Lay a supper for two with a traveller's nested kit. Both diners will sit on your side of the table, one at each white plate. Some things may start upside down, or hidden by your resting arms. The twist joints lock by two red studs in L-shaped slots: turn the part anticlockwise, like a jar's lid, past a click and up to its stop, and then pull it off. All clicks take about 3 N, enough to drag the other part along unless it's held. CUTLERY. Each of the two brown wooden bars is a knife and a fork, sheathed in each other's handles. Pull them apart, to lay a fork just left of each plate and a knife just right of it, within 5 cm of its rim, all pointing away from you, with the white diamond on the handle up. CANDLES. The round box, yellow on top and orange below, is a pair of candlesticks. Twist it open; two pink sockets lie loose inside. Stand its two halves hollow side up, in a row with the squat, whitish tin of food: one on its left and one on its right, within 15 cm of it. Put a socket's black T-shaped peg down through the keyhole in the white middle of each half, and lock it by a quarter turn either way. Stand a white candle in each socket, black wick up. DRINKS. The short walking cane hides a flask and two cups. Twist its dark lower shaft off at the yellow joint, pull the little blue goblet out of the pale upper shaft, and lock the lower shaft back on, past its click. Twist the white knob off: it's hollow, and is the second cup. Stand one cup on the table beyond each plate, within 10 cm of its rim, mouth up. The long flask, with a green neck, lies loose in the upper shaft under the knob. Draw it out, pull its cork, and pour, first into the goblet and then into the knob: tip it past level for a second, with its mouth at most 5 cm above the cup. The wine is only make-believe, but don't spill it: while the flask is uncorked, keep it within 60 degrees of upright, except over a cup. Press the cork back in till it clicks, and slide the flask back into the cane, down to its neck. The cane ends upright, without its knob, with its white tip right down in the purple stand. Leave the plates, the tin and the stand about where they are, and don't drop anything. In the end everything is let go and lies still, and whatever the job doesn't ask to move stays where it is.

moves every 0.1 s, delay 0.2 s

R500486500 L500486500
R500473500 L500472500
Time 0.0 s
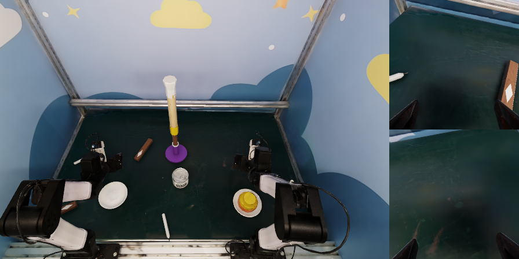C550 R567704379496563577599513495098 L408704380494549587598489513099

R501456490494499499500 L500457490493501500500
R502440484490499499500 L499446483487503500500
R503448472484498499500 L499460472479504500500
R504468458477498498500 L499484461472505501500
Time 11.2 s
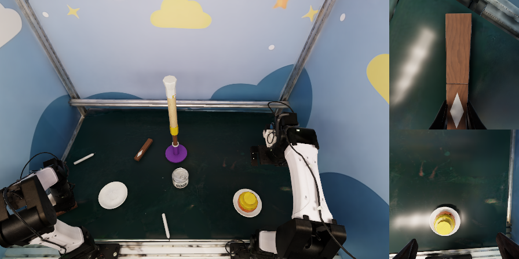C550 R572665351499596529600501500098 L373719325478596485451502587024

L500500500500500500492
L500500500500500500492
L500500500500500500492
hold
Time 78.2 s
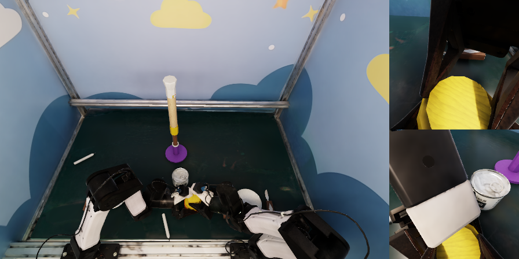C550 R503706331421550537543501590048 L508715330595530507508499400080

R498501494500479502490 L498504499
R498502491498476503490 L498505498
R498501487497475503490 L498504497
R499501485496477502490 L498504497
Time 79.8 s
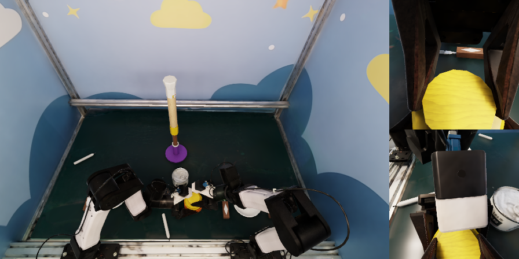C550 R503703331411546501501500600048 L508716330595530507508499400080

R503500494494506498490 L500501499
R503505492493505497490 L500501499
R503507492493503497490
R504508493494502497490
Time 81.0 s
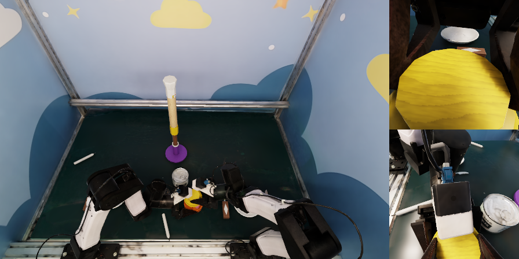C550 R502698331411544507507497600048 L508716330595530507508499400080

R502506497496501498490
R502504498497501498490
R501504499
R501502499
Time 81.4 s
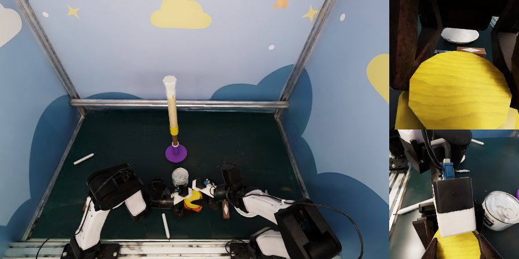C550 R503699331411546507507500600048 L508716330595530507508499400080

hold
hold
hold
R506497500
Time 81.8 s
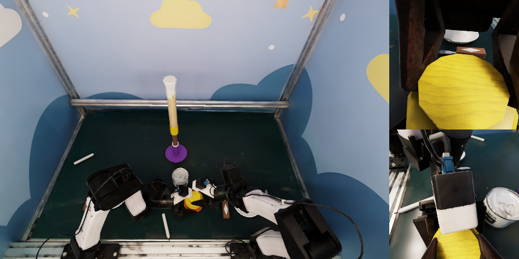C550 R503700330412547506508502600048 L508716330595530507508499400080

R513494499
R524490496499499501490 L500500500
R529487492498498502490 L501499500
R528488487497496502490
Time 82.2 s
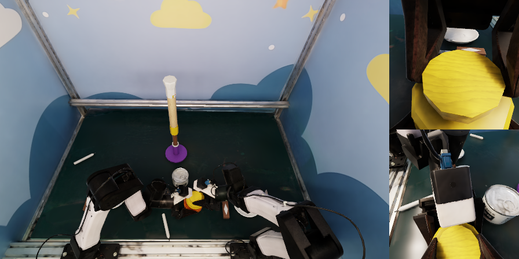C550 R507699331413548509511502599048 L508716330595530507508499400080

R522491482495494502490
R513494482495493502490 L501499500
R510494485497493503490
R509493488499494503490 L501498500
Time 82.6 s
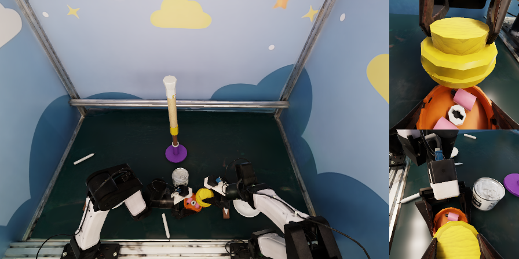C550 R515696331413549509512503599048 L508716330595530507508499400080

R509492492500496504490 L501498500501500499490
R508492492500496504490 L501498500
R506492493500496504490 L501498501
R506491493500496504490 L501498501
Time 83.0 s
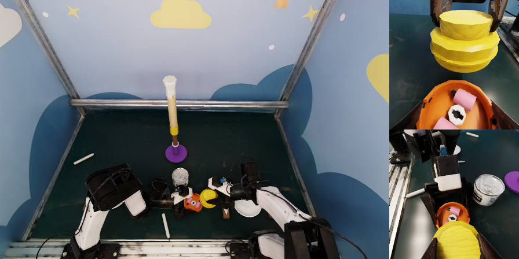C550 R518695330413549508511502599048 L508716330595531507508498400080

R505491494500497504490 L500498501
R504493494500497505490 L500498501
R502494493499497505490 L500498501
R499495493498497505490 L500498501
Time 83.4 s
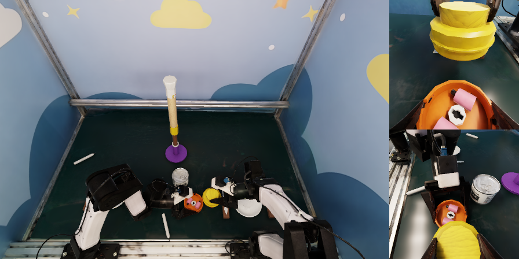C550 R521693330413549509510499600048 L508716330595531507507498400080

R498495494498498505490 L500498501
R498495495497498505490 L500498501
R498496495497498505490 L500498501
R498497496498498504490 L500498501
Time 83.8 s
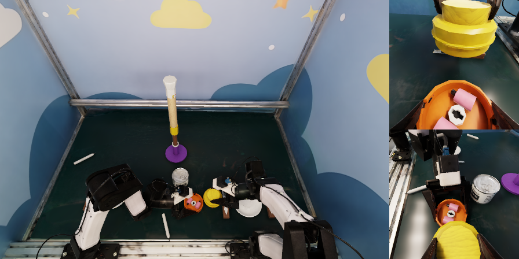C550 R522693330413548508509499600048 L508716330595531507507498400080

R498498497498499502490 L500498501
R499498498 L501498501
L501498501
L501498501
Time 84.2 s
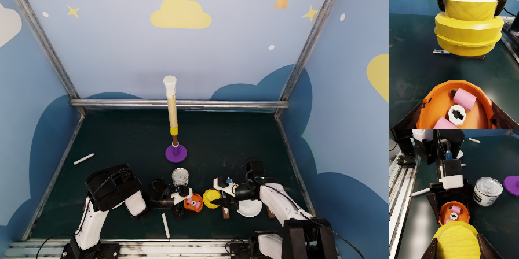C550 R521692329411546506507501600048 L508716330595531507507498400080

L501498502
L501498502
L501498502
L501498502501500499514
L501498502501500499510
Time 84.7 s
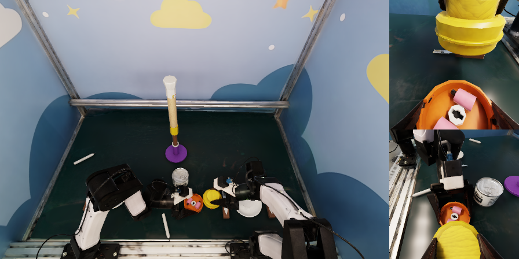C550 R521692329411546506507502600048 L508716330595530507507498400080

L501498502501500499506
L501498502
L501498502
L500498501
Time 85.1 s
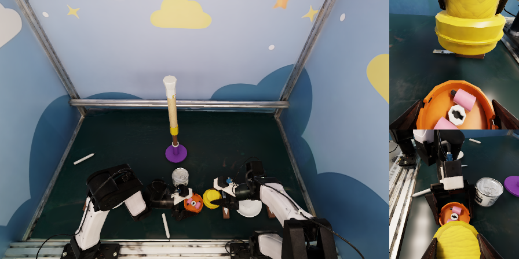C550 R521692329411546506507501600048 L508716330595530507507499400089

L500498501
R498497504496503500490 L500496501
R496494507491505501490 L500493500
R494489513485509501490 L500488499
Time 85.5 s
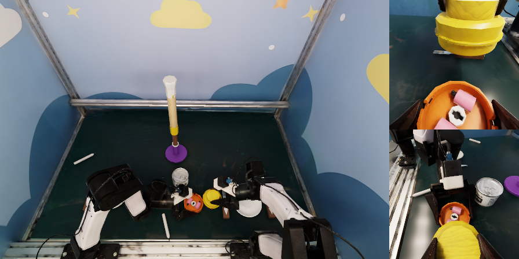C550 R521692329411546506508503600048 L508716330595530507507499400089

R491487517481511501490 L500483499499500501500
R490487519477513501490 L497478497498500502500
R491489519474514500490 L494477495497500504500
R492491519474515500490 L491472496498499502500
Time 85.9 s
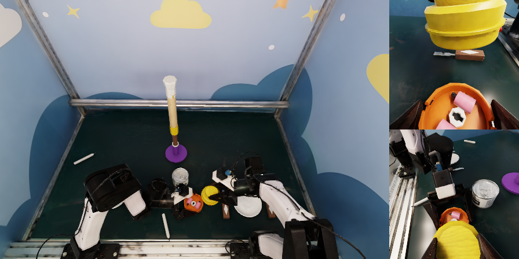C550 R519686333411544506516518597048 L508712330595529507507499400089

R493492518475514499490 L489469497500498501500
R494496515480512499490 L490474498
R494496516480512499490 L489472502500495497500
R494495516480512499490 L486471506500492495500
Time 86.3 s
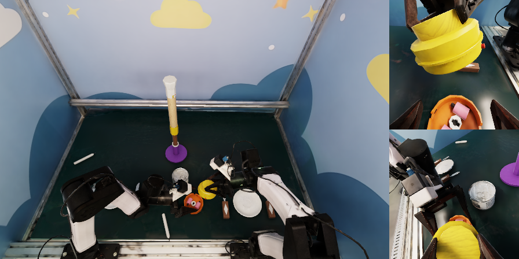C550 R516683337411544506525539589048 L508702329596527507507501400089

R492492519478513499490 L483472511498488493500
R491490521477514499490 L484467517499485490500
R491490521475514499490 L486466520499483488500
R491491520474515499490 L485467521499482487500
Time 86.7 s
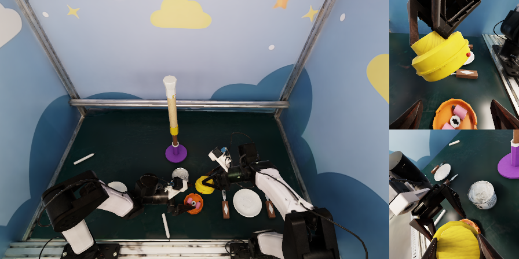C550 R514678341411545506535559573048 L504694330597522514514500401089

R491491520473515499490 L485466521498482487500
R491491518473515499490 L484464522499482486500
R491491519473515499490 L484463523499482485500
R491492519473516499490 L483464522499481485500
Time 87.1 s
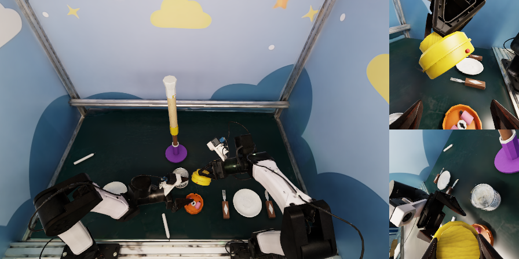C550 R511674346411545506541574554048 L501688334596514526527495404089

R491492519473516499490 L482465522499481486500
R491492519473515499490 L481464521499481486500
R491491520473515499490 L482464521499482485500
R491491521473515499490 L482466520499482485500
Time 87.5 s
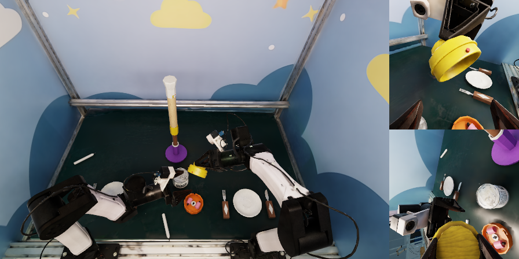C550 R508669351411545506545585526048 L498681340592504540540490409089

R491491520473515499490 L482468519499482486500
R491491519474515499490 L481467518499482486500
R490491519474515499490 L481465516499483485500
R490491520474515499490 L483465514499484485500
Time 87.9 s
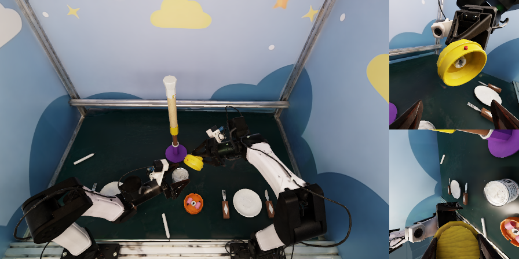C550 R505664357411546506545589493048 L494673346583494555554482418089

R490491522474515499490 L484465514499485485500
R490492522475515499490 L485463514500485485500
R490492521475515499490 L485460515501485485500
R489492521475515499490 L485457516501484484500
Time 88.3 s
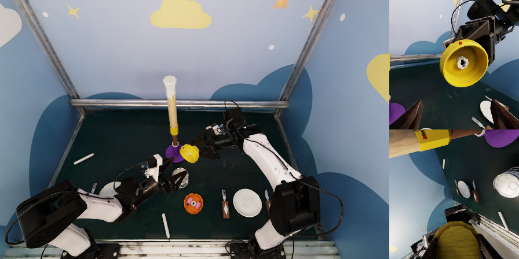C550 R502659362411546505541584465048 L490667350574488566562474426089

R490492520477514499490 L486460514501486485500
R491493520478514499490 L488464511501488487500
R494499514485510498490 L490474507501491491500
R497504510491507498490 L492480504501494493500
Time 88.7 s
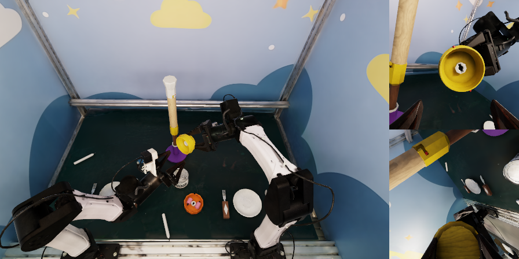C550 R499654367411546506534573441048 L488659354564480574567466434089

R498507507497504498490 L494484502502496495500
R499508507500502498490 L496485501502497496500
R499508507501501497490 L496485500502498496500
R498508507502501497490 L497485500502498496500
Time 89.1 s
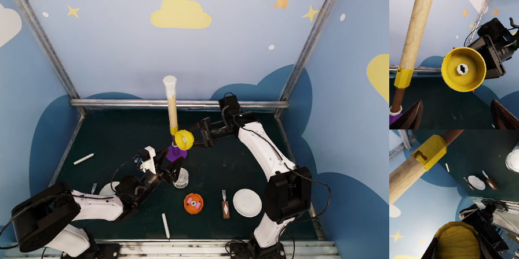C550 R498653368411546505531567433048 L487657355560479577569464437089

R498507506502501498490 L497486499502499497500
R499503505503501499490 L499490499
R499500504503500500490 L499496500
R500500503
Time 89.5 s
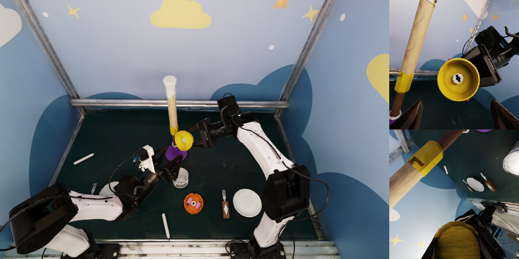C550 R498655369413548506532566432048 L486654355558476577568463437089

L501503500
L501503500
L501503500
L501503500
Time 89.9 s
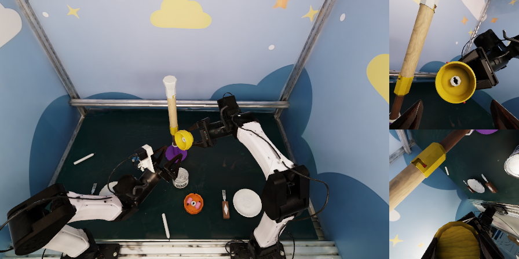C550 R498655369413548507532567433048 L486653355558475577568463437089

L501503500
L501503500
L501503500
L501503501
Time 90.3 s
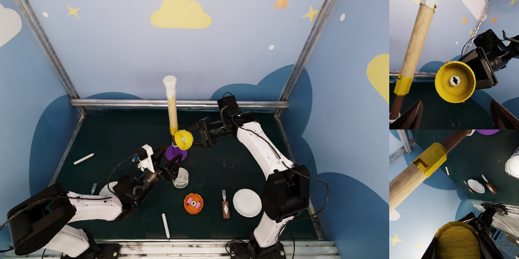C550 R498655370413548507532568434048 L486653355558475577568463437089

L500503501
L508500510499500501510
L514498518499500502510
L519498523499499502506
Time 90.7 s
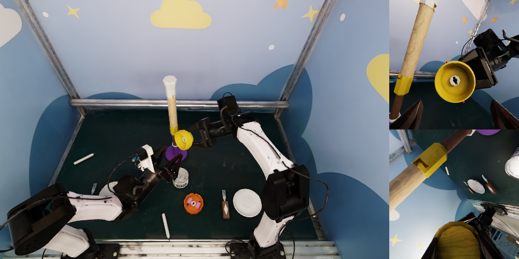C550 R498655370413548507532568434048 L486653355558475577568463437091

L514503517
L510506516499500503500
L507505515
L508502516
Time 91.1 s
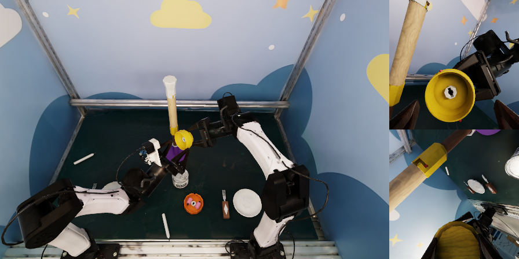C550 R498655370413548507532568434048 L492651360558475577568463437098

L507502513
L507503511
L506504511
L506504511499499502500
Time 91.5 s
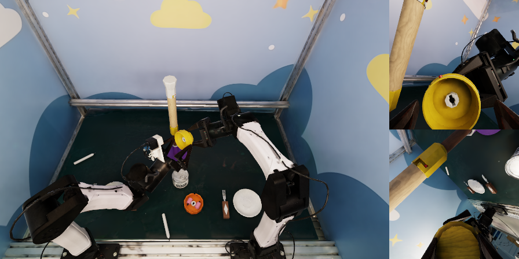C550 R498655370413548507532568434048 L494650364558475578568463437098

L505503511
L504503509
L502505508
L500506506
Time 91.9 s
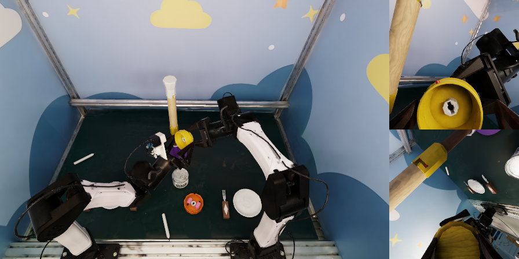C550 R498655370413548507532568434048 L496649366558475577569464437098

L499507506
L499506505
L499505505
L499504504
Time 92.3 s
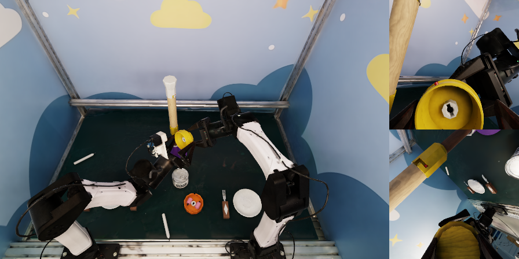C550 R498655370413548507532568434048 L496649366558476578569464437098

L499501503
L500500501
hold
hold
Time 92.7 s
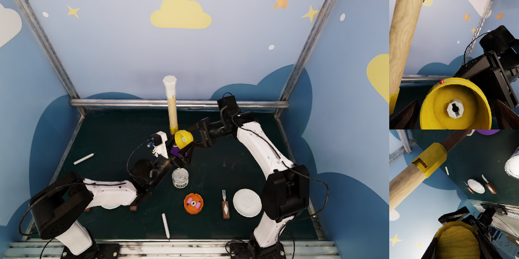C550 R498655370412548507532568434048 L496650367558477578570464438098

hold
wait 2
L500499499501501500493
L500499499500500500493
L500499500500500500486
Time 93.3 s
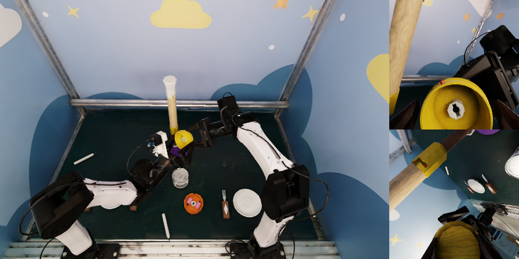C550 R498655370412548507532568434048 L496651367558477578570464438096

L500499500500500500486
L500499500500500500486
L500499500500500500486
L500499499500500500486
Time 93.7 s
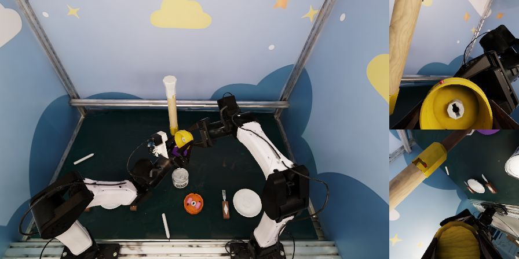C550 R498655369412548507532568434048 L496651368558477579570464438077

L500499499500500500493
L500499499500500500493
L500499500500500500493
hold
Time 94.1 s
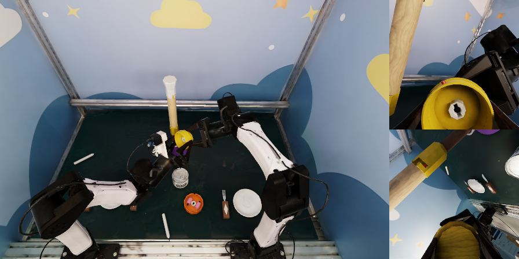C550 R498655369412548507532568434048 L496651368558477579570464438077

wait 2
R500500500500500500522
R500500500500500500522
R500500500500500500516
L499496499
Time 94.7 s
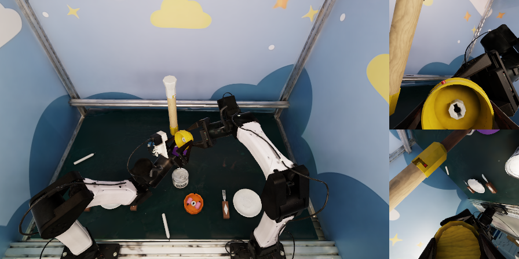C550 R498655369412548507532568434068 L496651368558478579570464439077

L499495499
L499495499
L499496499
L499496499
L499496499
L499496499
R505497500 L499496499
R511494499 L499496500
R523489496502499498500 L497505498499502503490
R535484495505498497500 L496514497496505508490
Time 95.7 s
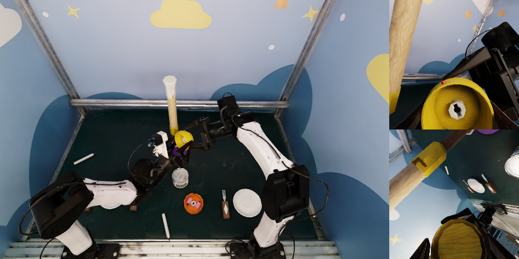C550 R498655369412548506532567433068 L496652368558479579570464439077

R530482495506497498500 L497515496496505508490
R519489491509493496500 L493532496491506515490
R508498486512490494500 L491549495487508521490
R504504487515488492500 L487562493483510526490
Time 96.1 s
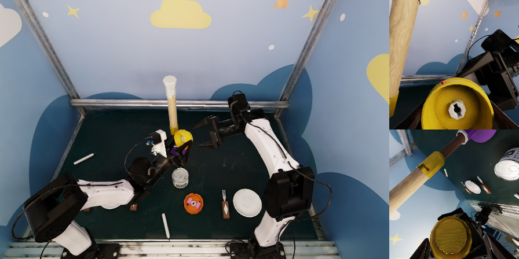C550 R508653369414550507534568435068 L495649367562479576569466435076

R503506490518487491500 L486565491481511527490
R501509490521486490500 L484566488481511527490
R500511490522485489500 L482568486480511527490
R500513489523483489500 L477568485480510528490
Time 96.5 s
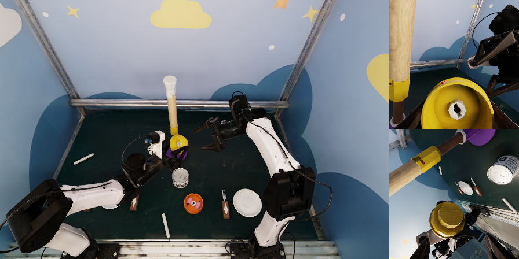C550 R508654366415553504543573447068 L491658366569498573569472434076

R501515487523482488500 L474567485480510529490
R502515487524481488500 L472565484480510529490
R502515486524481488500 L472563484481510529490
R502514486524480488500 L472558484481510528490
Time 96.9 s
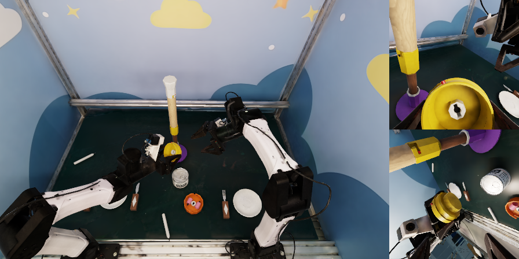C550 R507659364420560500558577473068 L483672364571527565570480431076

R502513486524480489500 L473551485483510527490
R502510487525479489500 L472546485484510526490
R503510487525479490500 L471546485484511527490
R503509488525478490500 L470549485484511528490
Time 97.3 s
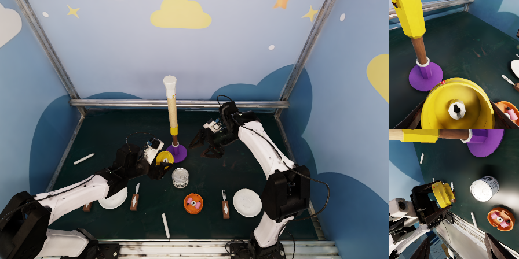C550 R506665360426567497567574499068 L475684362566551555569488428076

R503510488524478490500 L470553485483511528490
R503509489524478490500 L472556487484510528490
R502510489524478490500 L473555490486509526490
R503509490524477491500 L480552497491508521490
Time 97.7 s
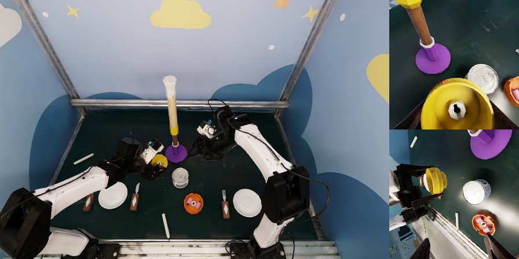C550 R505670356432573494569567527068 L468692361557570544563497423076

R502508492524477491500 L485549503495507516490
R502508493524476492500 L487550498494505512490
R502508493523476492500 L489549495494503509490
R502508492522476492500 L489543491493501507490
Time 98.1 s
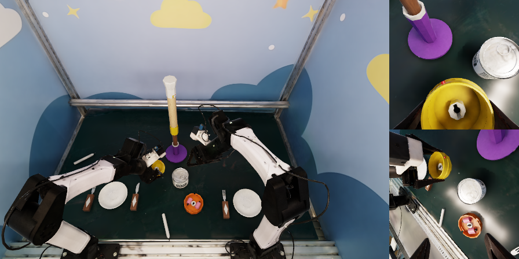C550 R504675353439579493564555554068 L465704362549580536556503418076

R503508493522476492500 L488541485491500507490
R503508493522476492500 L488534485491499506490
R503508493522476492500 L489528486492498505490
R502508494521475492500 L489524487492498505490
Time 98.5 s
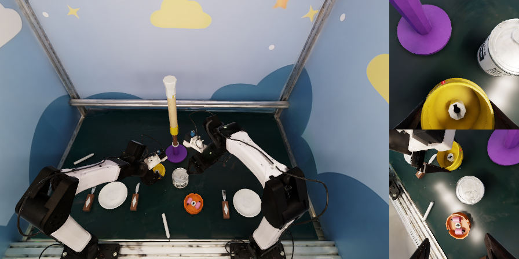C550 R503679350445583491553543573068 L464710362547581535555504416076

R502508494521475492500 L489524487492498505490
R502508495520475492500 L489524486492498505490
R503509494519475492500 L489524486492498505490
R503508495519475492500 L490521487492499504490
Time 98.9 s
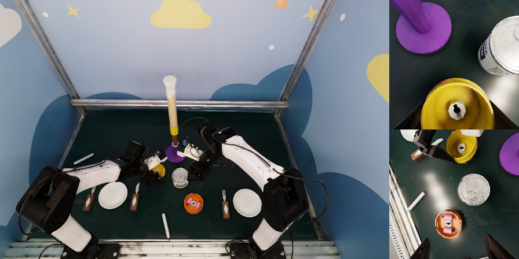C550 R502684346453588492532526591068 L464711362547581535555504416076

R503508495519475492500 L493513491494499503490
R503507494518474492500 L496506495497499501490
R502507495518474492500 L498502496
R502507495518474493500 L499502497
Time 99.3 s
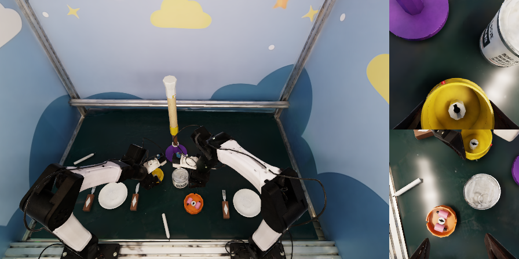C550 R502689342461592492508512599068 L462715360544585531555502417076

R503508495517474492500 L499502497
R503507495516474492500 L499502497
R503506496516474492500 L499502497
R503508496516474492500 L499502497
